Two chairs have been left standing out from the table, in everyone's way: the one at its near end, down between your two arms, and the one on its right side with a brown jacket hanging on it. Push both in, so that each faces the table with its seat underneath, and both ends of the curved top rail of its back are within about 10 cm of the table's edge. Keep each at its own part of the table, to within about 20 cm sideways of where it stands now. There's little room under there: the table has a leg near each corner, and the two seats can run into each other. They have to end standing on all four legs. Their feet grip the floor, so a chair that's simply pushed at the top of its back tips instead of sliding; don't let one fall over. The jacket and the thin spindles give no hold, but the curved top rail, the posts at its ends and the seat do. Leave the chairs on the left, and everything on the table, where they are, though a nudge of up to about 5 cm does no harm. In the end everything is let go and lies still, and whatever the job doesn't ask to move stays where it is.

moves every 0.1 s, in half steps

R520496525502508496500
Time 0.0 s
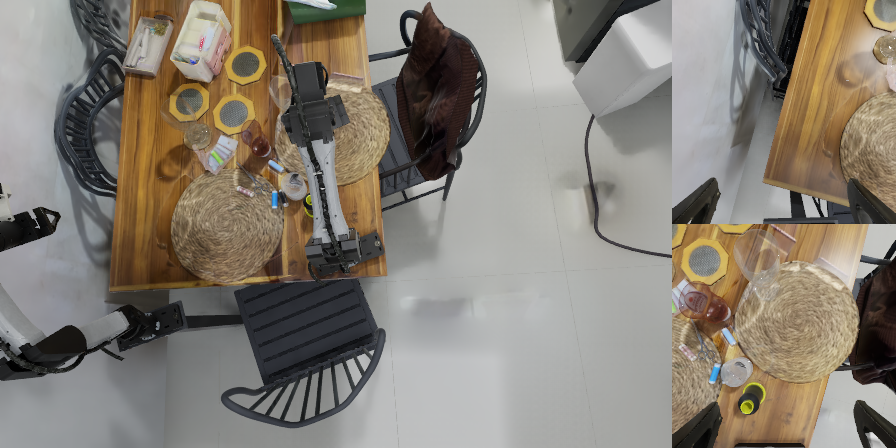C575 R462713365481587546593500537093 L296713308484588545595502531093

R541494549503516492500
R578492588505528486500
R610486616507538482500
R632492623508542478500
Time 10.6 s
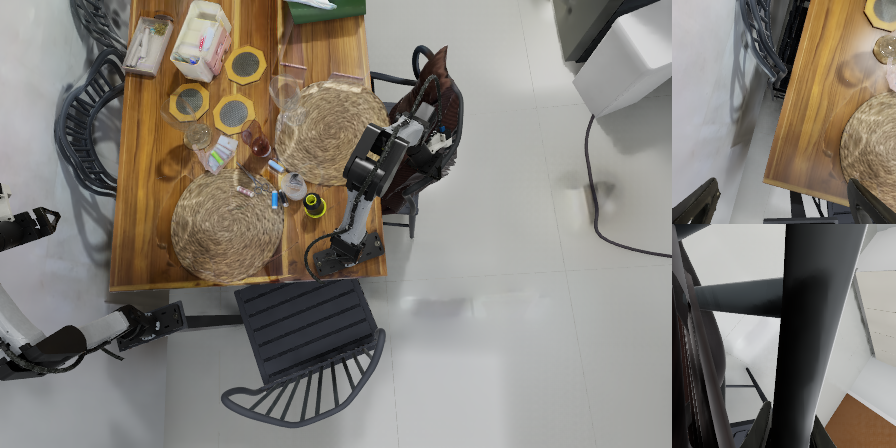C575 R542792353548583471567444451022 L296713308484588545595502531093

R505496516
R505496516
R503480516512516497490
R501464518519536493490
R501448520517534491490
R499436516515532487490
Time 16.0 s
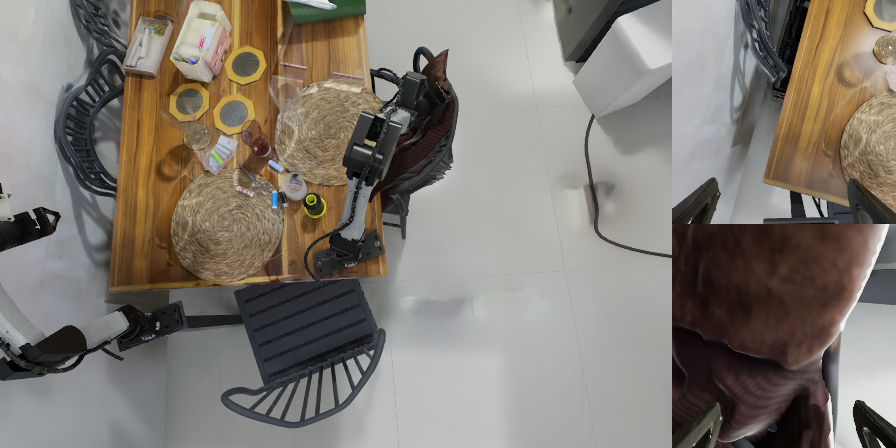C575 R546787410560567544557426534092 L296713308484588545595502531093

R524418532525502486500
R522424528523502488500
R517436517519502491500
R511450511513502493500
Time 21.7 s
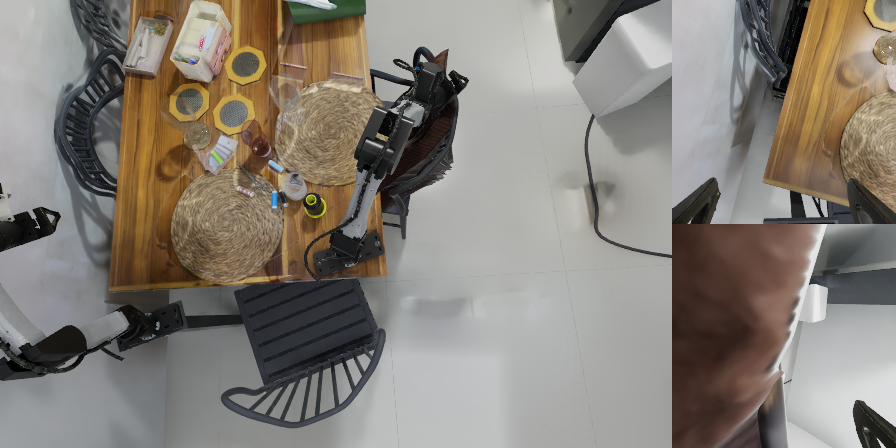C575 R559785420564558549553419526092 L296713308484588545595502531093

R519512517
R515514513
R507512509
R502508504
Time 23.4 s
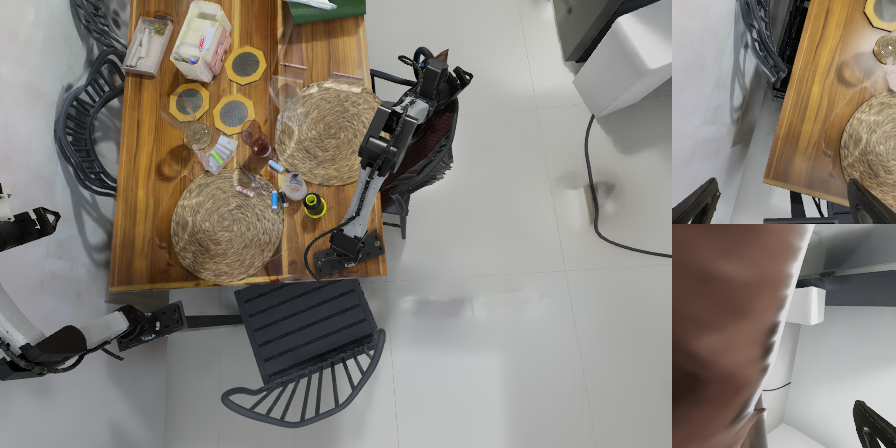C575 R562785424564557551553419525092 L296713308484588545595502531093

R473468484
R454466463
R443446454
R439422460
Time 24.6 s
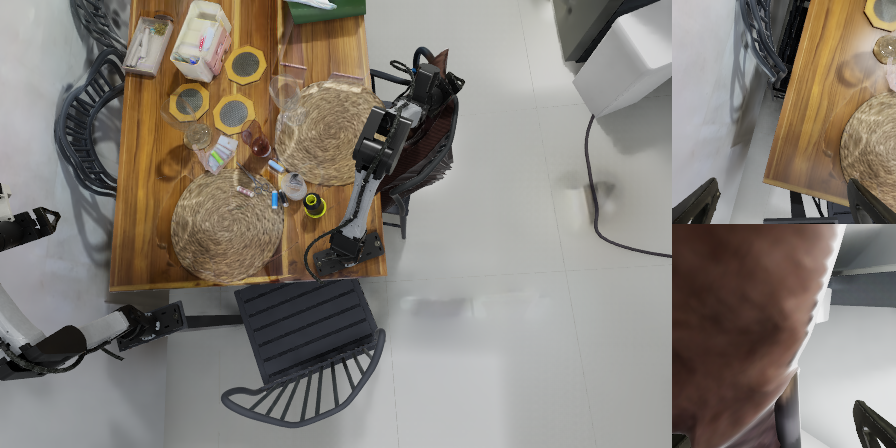C575 R557786420563560549554421528092 L296713308484588545595502531093

R535502520506502496500
R527504518
R521506514
R514502507
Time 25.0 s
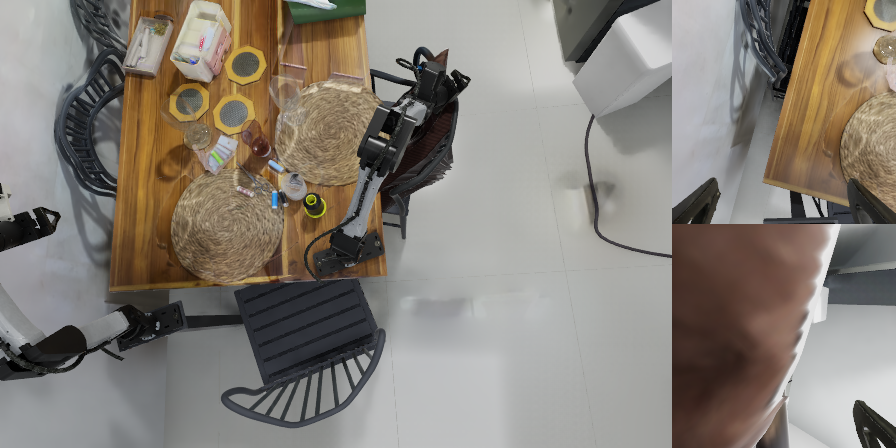C575 R561788422564559549553420527092 L296713308484588545595502531093

R508498505
R506494502
R506494500
R506494500
R506494500
R504494500
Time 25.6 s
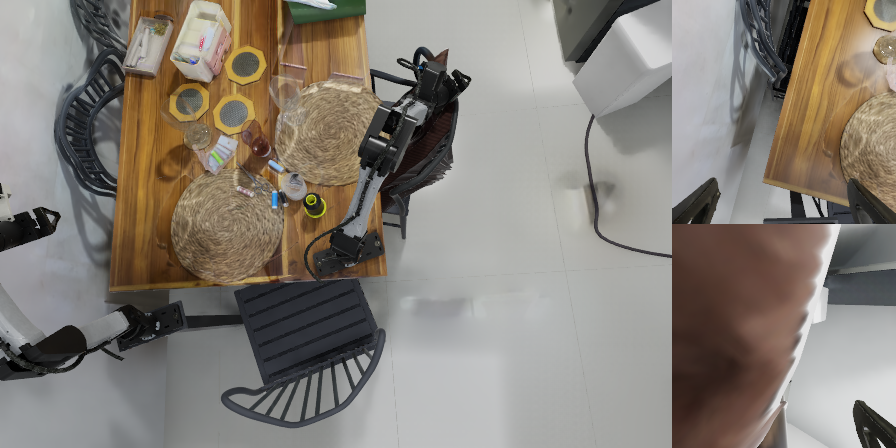C575 R561788422564559549553420526092 L296713308484588545595502531093

R504494500
R502496502
hold
hold
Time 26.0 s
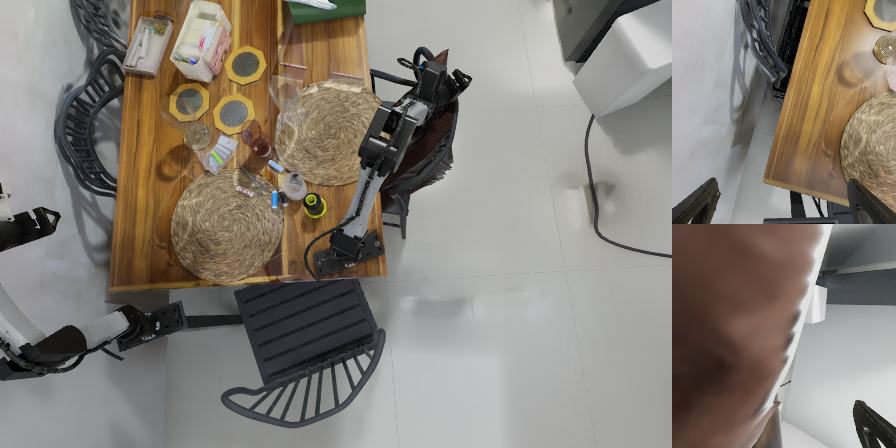C575 R562788422564558550553419526092 L296713308484588545595502531093

hold
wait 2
R502492506498498502500
R505486514498496502500
R490478501
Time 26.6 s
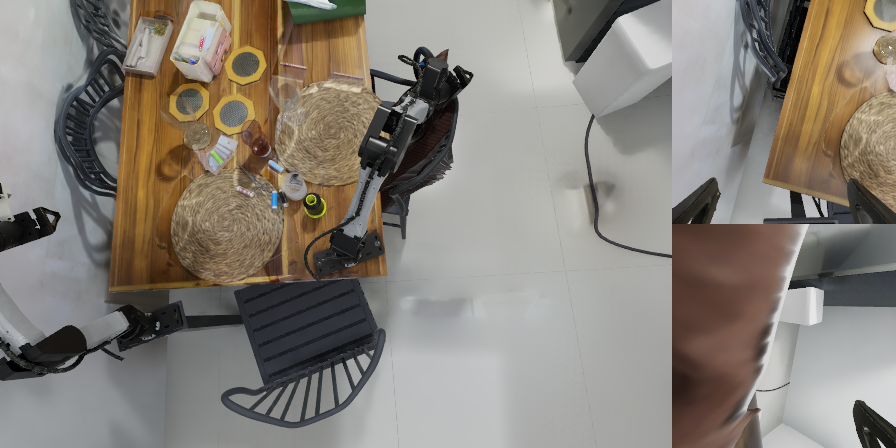C575 R563785425565557551552418525092 L296713308484588545595502531093

R471480480496496504500
R451480458492498505500
R437458454494498504500
R437428457
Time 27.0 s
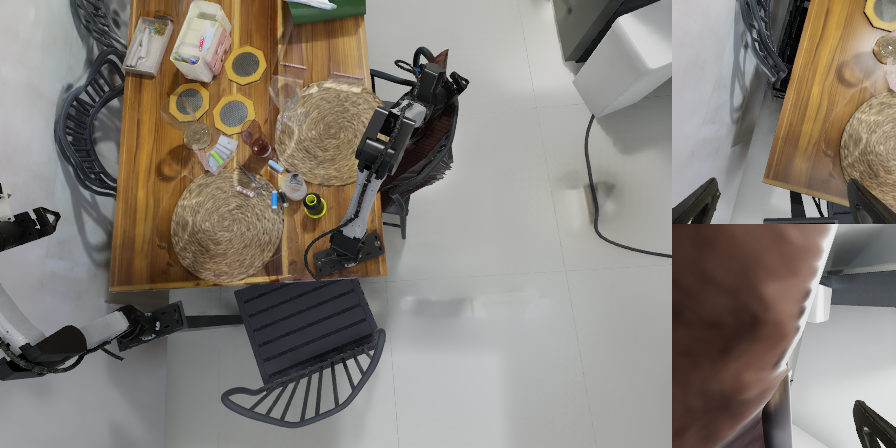C575 R558785419562561549554421529092 L296713308484588545595502531093

R432418465
R460456475506504498500
R487502483504510500500
R516534495500510500500
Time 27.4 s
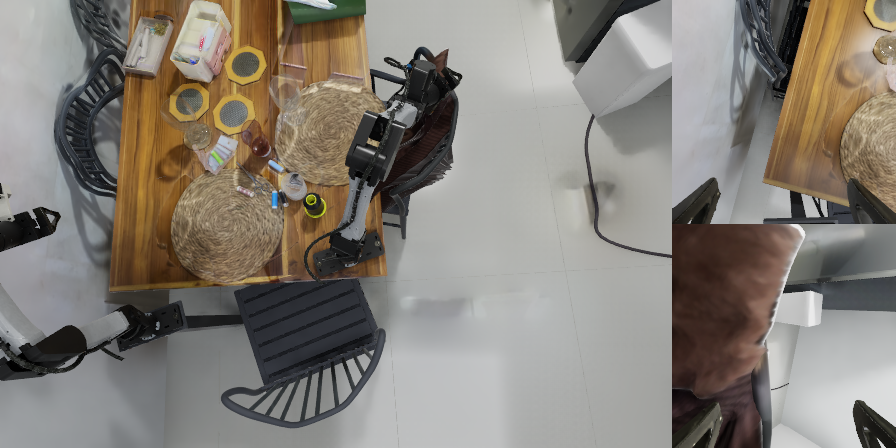C575 R553777418563557553552419527092 L296713308484588545595502531093

R528548506498508502500
R533550512498506502500
R539534515500506500500
R535518516
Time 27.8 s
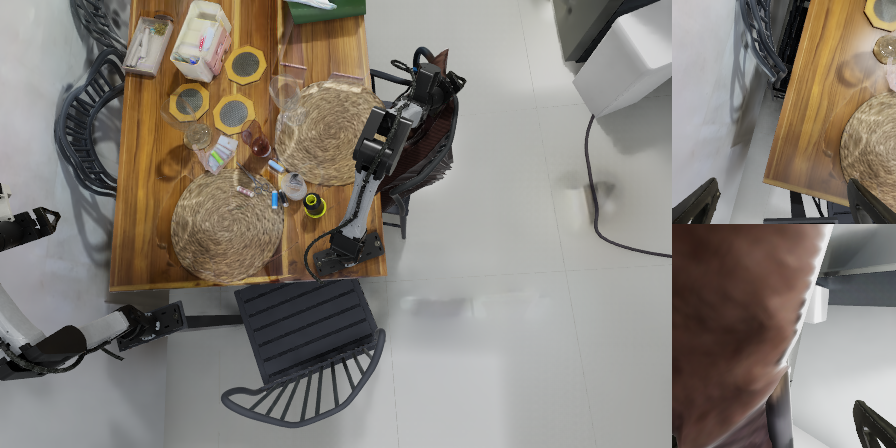C575 R558785420563559550554420527092 L296713308484588545595502531093

R529512518
R521512515
R515514511
R508512505
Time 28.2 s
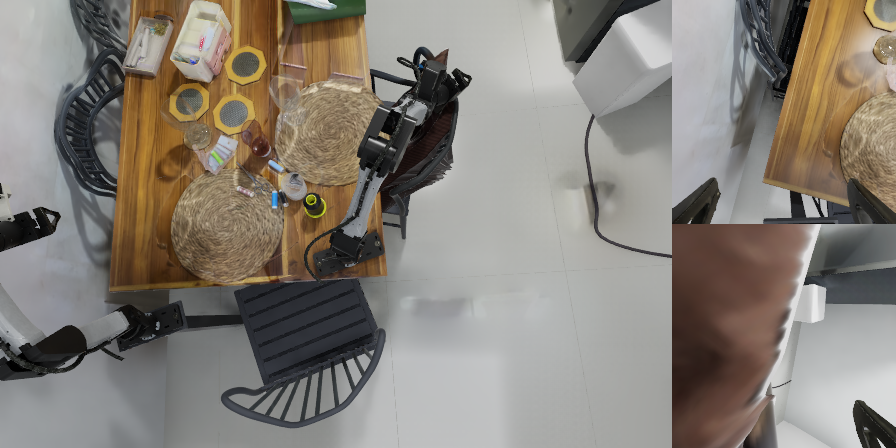C575 R562787422565558550553419525092 L296713308484588545595502531093

R502508502
R500506500
R500504500
R498506498
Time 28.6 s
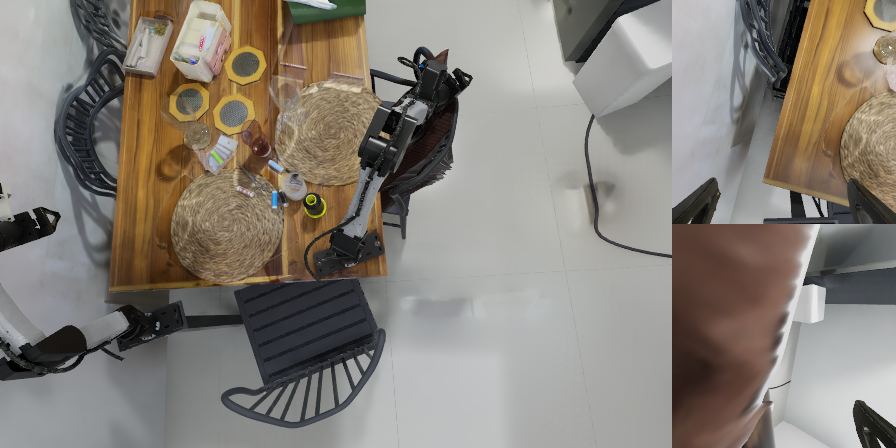C575 R562787423565558550553419525092 L296713308484588545595502531093

R498506498
R498506498
R498506498
R498506498
R498504498
R498504498
R498504498
hold
R487508483500502500460 L517516521502506498486
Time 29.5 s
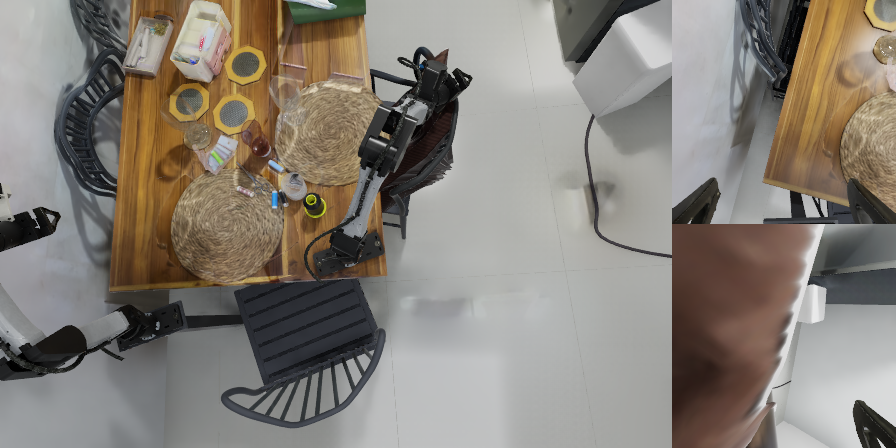C575 R562787423565558550553419525084 L296713308484588545595502531090

R476510470500504500460 L533534540502514496486
R476510470500504500460 L567558569505524490492
R485490485504504498460 L594568587509532489500
R496466500508504497460 L618566592513536485500
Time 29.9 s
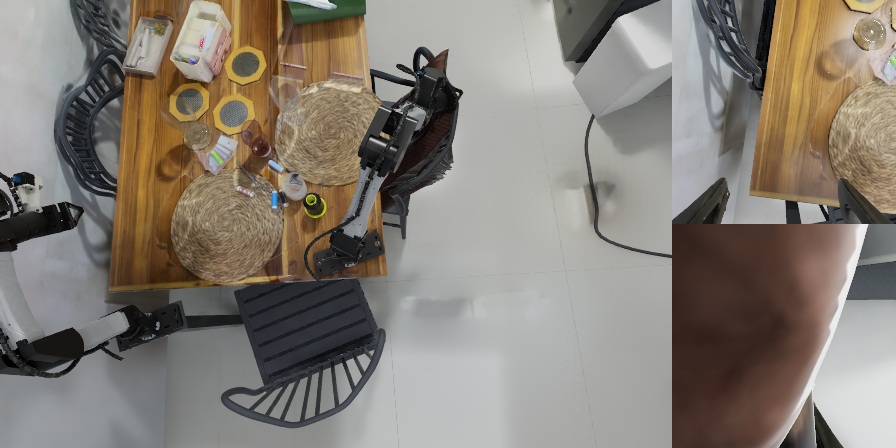C575 R561791419566557549555419521025 L307724316494589545599498516080

R488482493502502502473 L632560591517538481500
R486484495488494497477 L643550580517538479500
R486486495482490493479 L649546571516538477500
R486486495480488493479 L659542553512538475500
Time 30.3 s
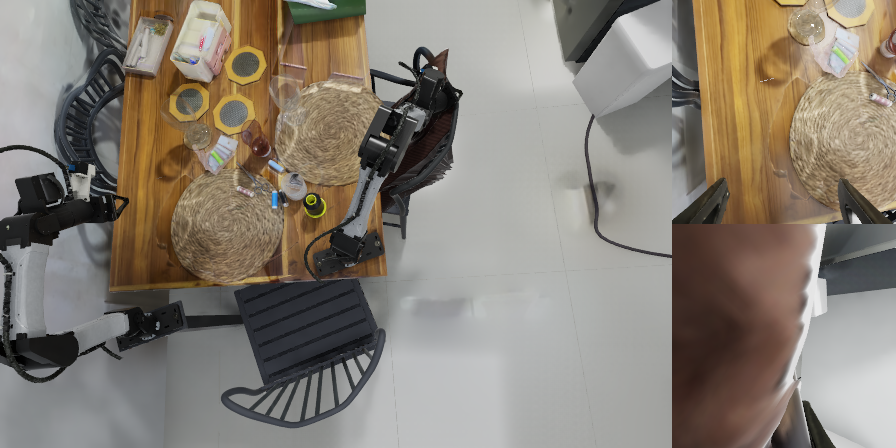C575 R561790419567556549557419514021 L330734326513587547599489492080

R486486495482488493479 L664540539510538473500
R480424525501484484490 L667538522506538470500
R472362552522480475490 L670536510504538470500
R461300571540476467490 L671532494502538470500
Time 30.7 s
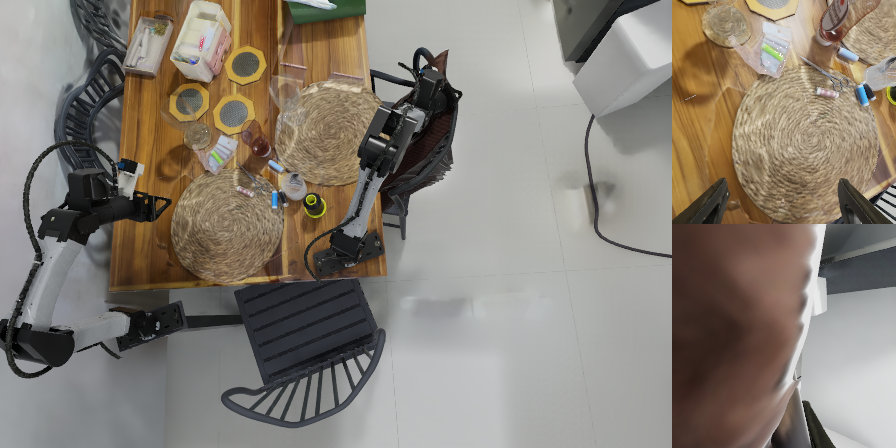C575 R560790418567556549557419513021 L357741328534584542593478470080

R453242593557474458490 L672530480500538468500
R455248605557470460490 L669526464496538468500
R462256614557468462490 L668524454494538470500
R465262624557464464490 L664522441490538469500
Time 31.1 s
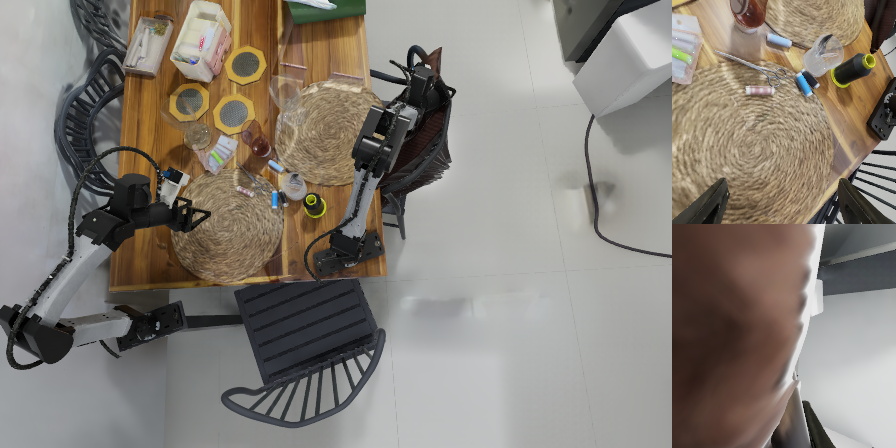C575 R556787419568554549556418514021 L383747321552580530580466451080

R465264634557462464490 L661522429488538471500
R458264647559460464490 L652520416484538471500
R451262661559456464490 L647520406482538473500
R442262676559452464490 L640518395480538475500
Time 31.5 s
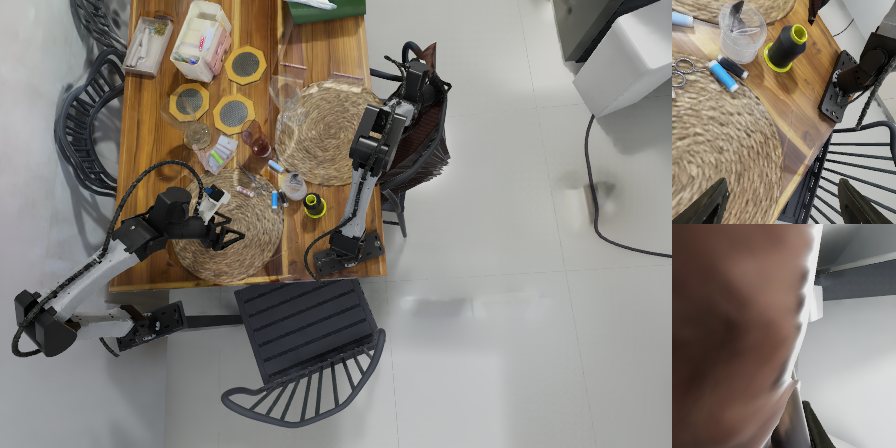C575 R552785424566554551555418516021 L407751308566575511563454438080

R437264686561450464490 L634518387478538474500
R431270690561448466490 L625518376476538476500
R425274689563448466490 L617518370473536478500
R417274687562448468490 L610518361471536482500
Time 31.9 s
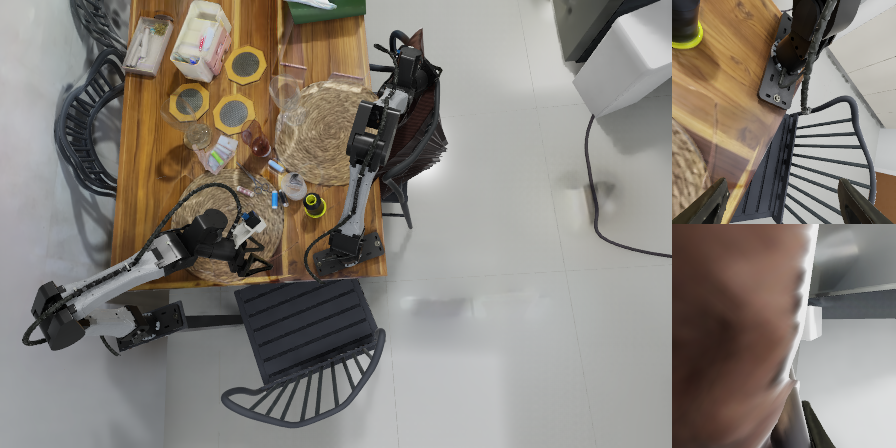C575 R546782435561554557553418520021 L425755291572569491547443433080

R411272686562448468490 L602518357469536484500
R403270682564448470490 L593520352469536486500
R399270677566448471490 L587518350467536488500
R441354634542460479490 L579516345467534490500
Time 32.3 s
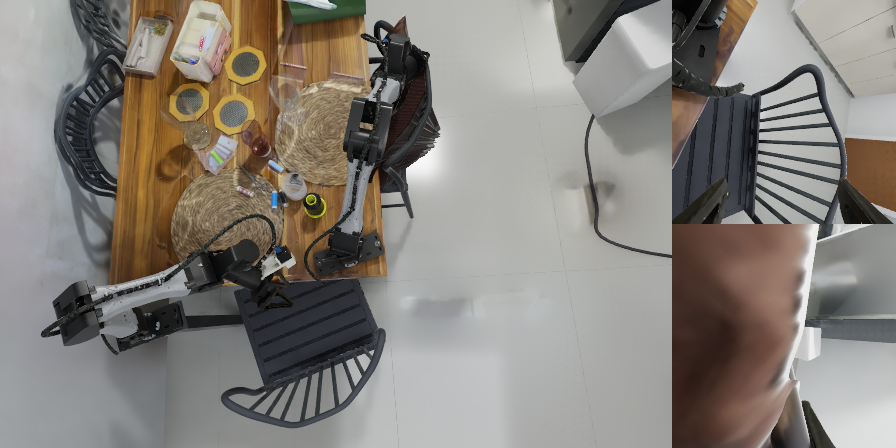C575 R535781449554554564550418527021 L441762263569563464530430435080

R481440593519472485490 L573514343465534490500
R513504549499482490490 L567512340463534491500
R537564513480490495490 L565510340462534493500
R528554506482490493490 L555516339462532497500
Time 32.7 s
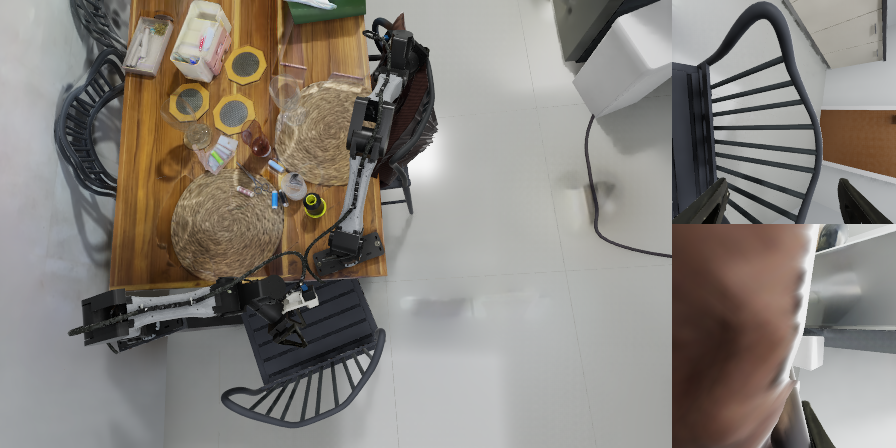C575 R538785454551555566551419529021 L449769237560556442520420443080

R506540506485488491490 L547522337460532501500
R483526507485488491490 L535536338459530507500
R473520510485488491490 L531544340459528511500
R471520510485488489490 L521542367463524511500
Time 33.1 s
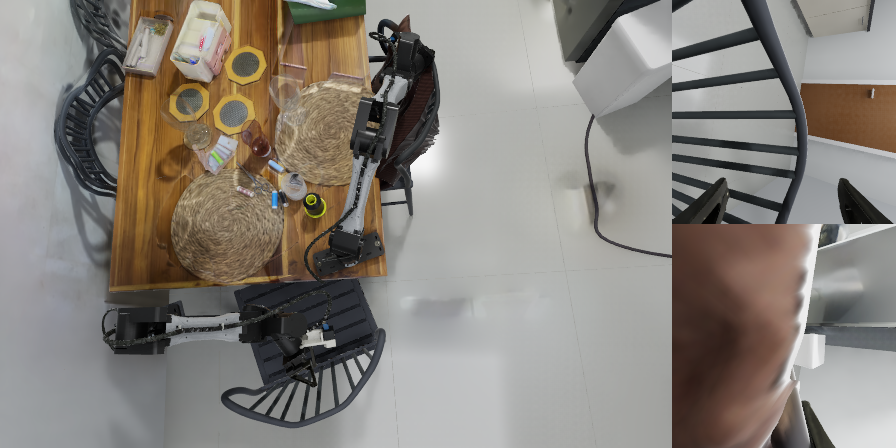C575 R541786453551556566551419529021 L454777215548548427518413454080

R471520510485486491490 L516534391467518510500
R471520510485488491490 L512510439476510504500
R471520510485488491490 L514492469484506499500
R471520512485486491490 L515482491490502495500
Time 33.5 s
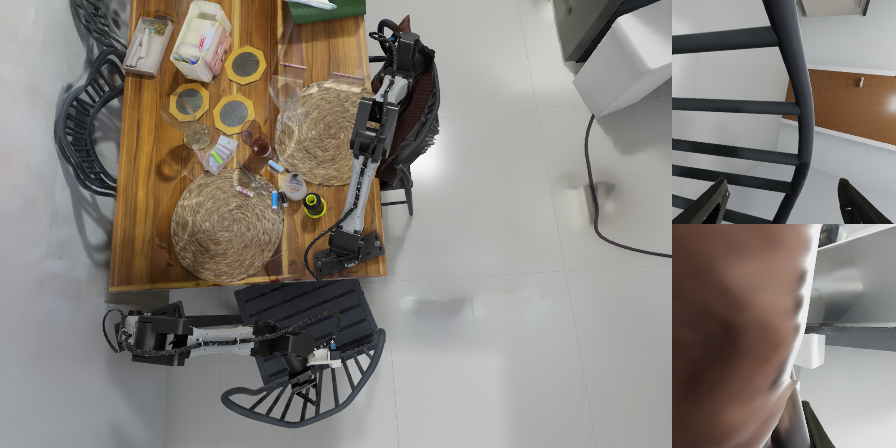C575 R541786453551556566551419529021 L454783201539543418521410463080

R471520510485488491490 L514484495494502494500
R471520510485488491490 L508490497494504496500
R471520510485486491490 L506494496496504496500
R471520510485488491490 L504496496
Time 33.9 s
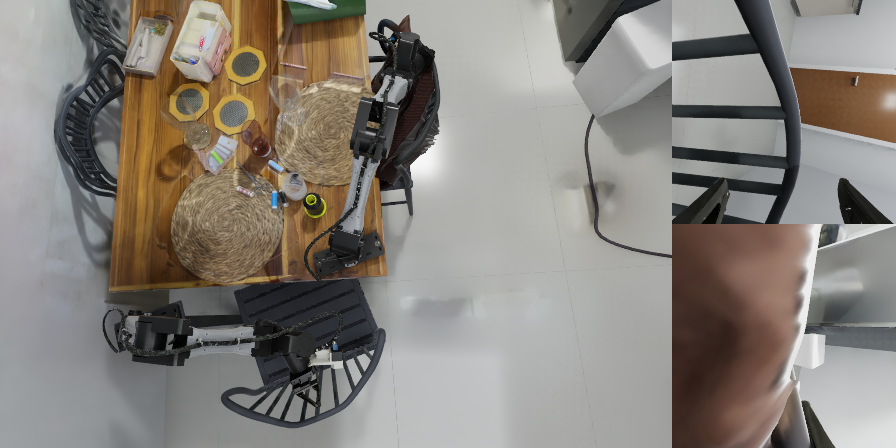C575 R541786453551556566551419529021 L455781200539540417519408465080

R471520510485488491490
R471520510485488491490 L500506500
R471520510485488491490 L500504500
R471520510485486491490
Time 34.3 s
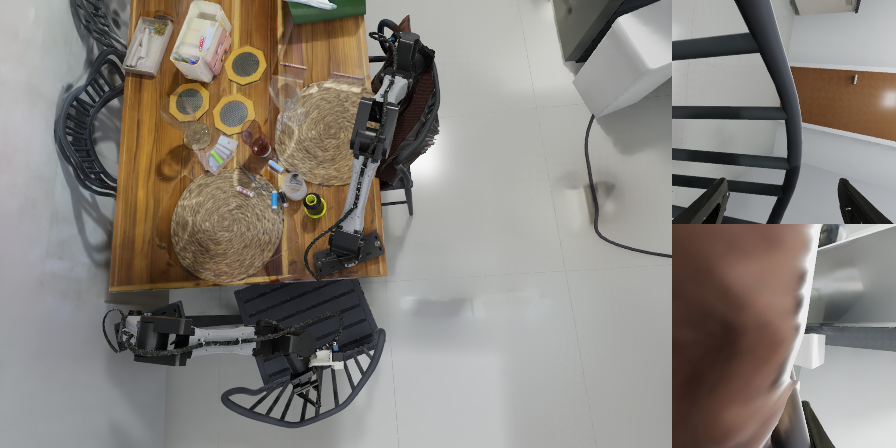C575 R541786453551556566551419529021 L456782200539539417518408465080

R471520512485486491490
R471520510485488491490
R484512503492494495540 L514510473
R496502496500500500540 L528520444
R491494489502502504540 L537532424
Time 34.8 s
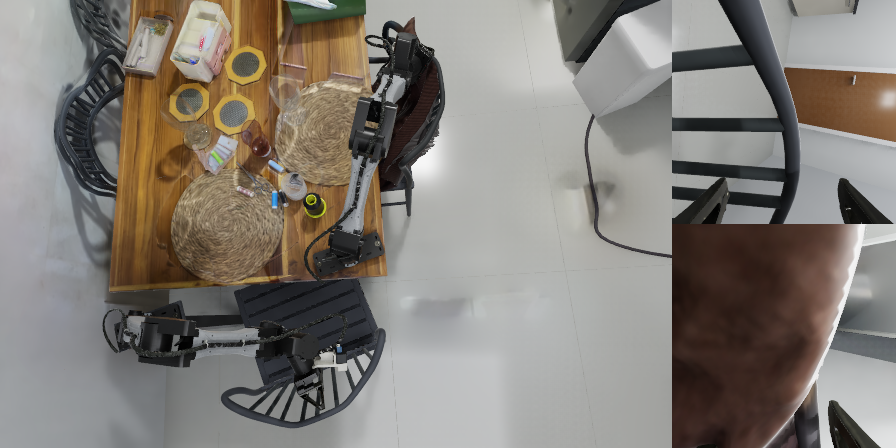C575 R538789451549561562546421541061 L459783197539538416517408466080

R499472488520510507512 L536538412
R500442472526514508506 L529534426
R495422456528514508500 L530524448502494502500
R505400450532516508500 L522512475502492500500
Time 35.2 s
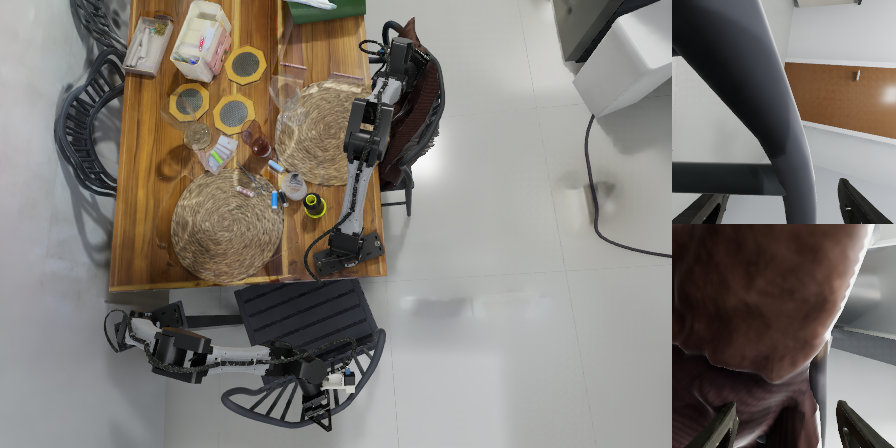C575 R534784442548565559546424547069 L462788185536539415517408465080

R513386455536516506500 L515506489502492500500
R525384460536516506500 L514506495502492498500
R531394458533516508500 L514506495502494498500
R541418465529516510500 L513506493502494498500
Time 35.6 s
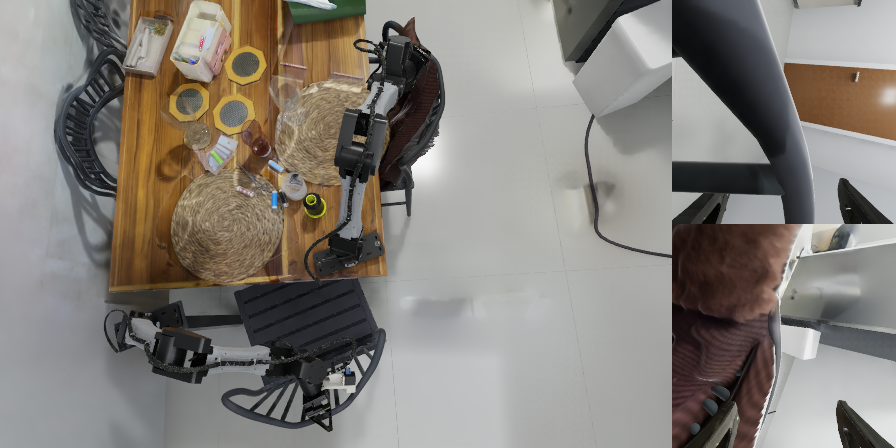C575 R532767433549561562544421543069 L462787185536538415518408466080

R544440467525516512500 L513506493502494498500
R537472487523514512500 L512506495502494498500
R526496500521514512500 L512506495502494498500
R521508512521512512500 L512506495502494498500
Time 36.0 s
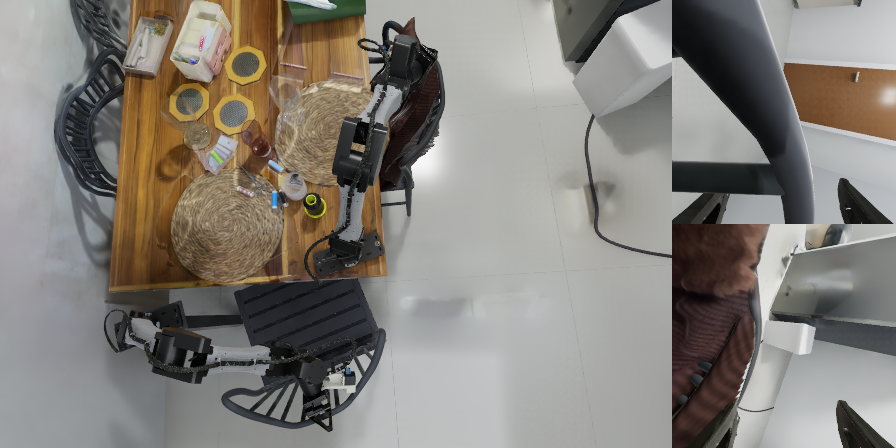C575 R536759427550560563544420541069 L462787185536538415518408466080

R521508515521514514500 L513506493502494498500
R521504517523514512500 L512506495502494498500
R521502517523514512500 L512506495502494498500
R523500518523514512500 L513506493502494498500
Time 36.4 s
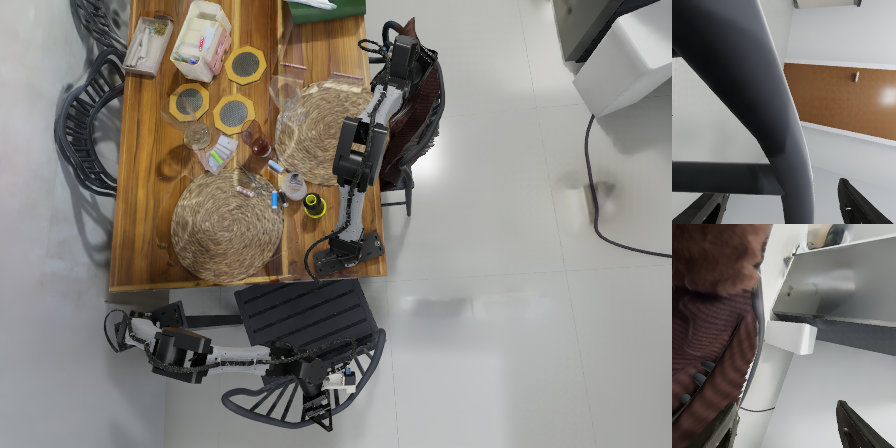C575 R536759427549560563545421541069 L462787185536538415518408466080

R519502517523514510500 L512506495502494498500
R515504517519512509500 L512506495502494498500
R507504517516508507500 L512506495502494498500
R501500510510506505500 L512506495502494498500
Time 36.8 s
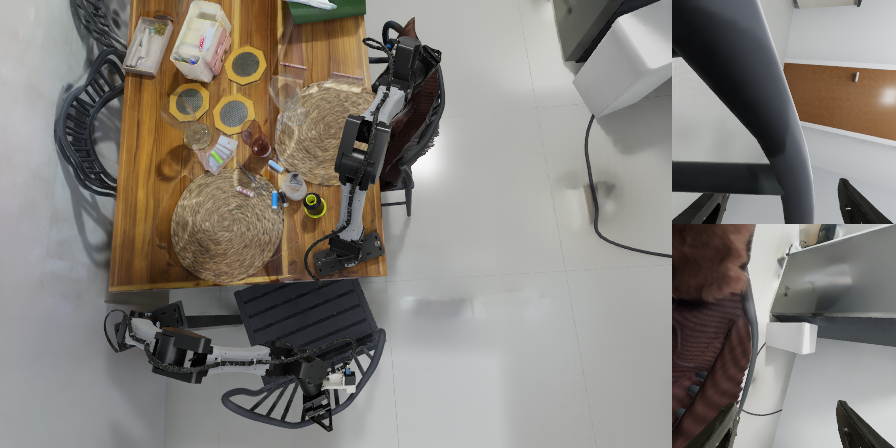C575 R538760429550558564549420534069 L462787185536538415518408466080

R500492506508502503500 L512508495502494498500
R500492504 L512506495502494498500
R500496502 L513506493502494498500
L512506495502494498500
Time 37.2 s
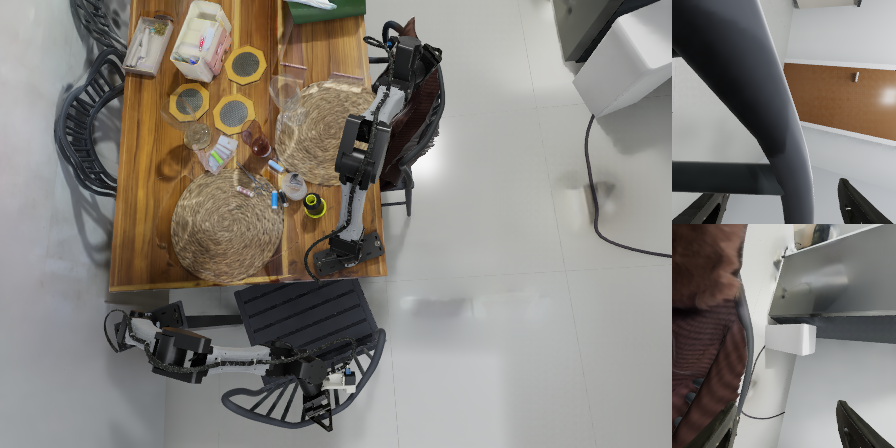C575 R538760430551556566551419530069 L462787185536538415518408466080

L512506495502494498500
L512508495502494498500
L512508495502494498460
L512508495502494498460
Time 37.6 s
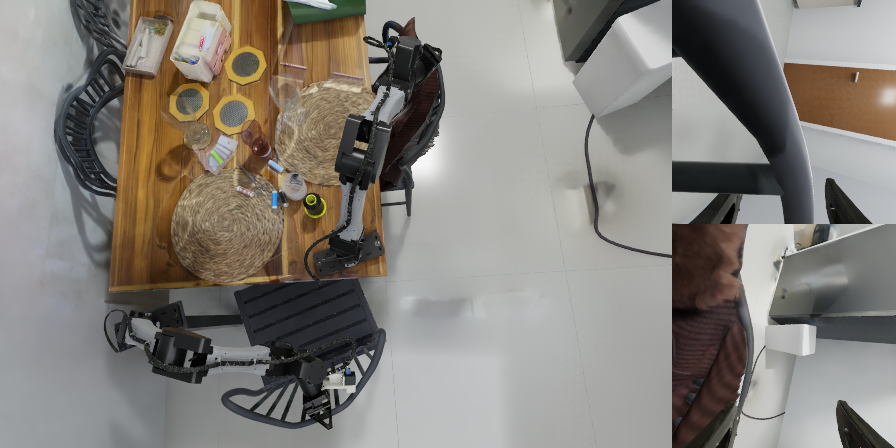C575 R538760430550556566551419530069 L462787185536538415518408466051

L512508495502494498460
L512508495502494498460
L512508495502494498468
L513504493505496492479
